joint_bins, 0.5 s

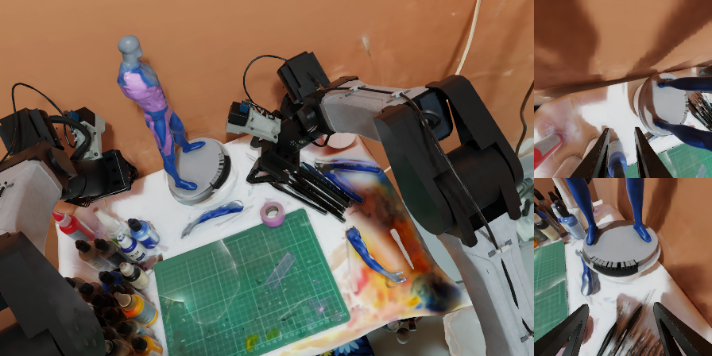R joints 16 132 96 -23 -43 -44, 484 45 62, 19 76 -62, 96 -28 -5, 83. L joints 14 113 90 -36 20 12, 488 272 119, 53 -22 -81, -11 -97 20, 33. Camera -3 5 698, 57 3 -82, -21 -96 -18

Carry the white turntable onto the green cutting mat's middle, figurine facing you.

129 133 133 127 126 125 230 127 130 128 131 128 128 89
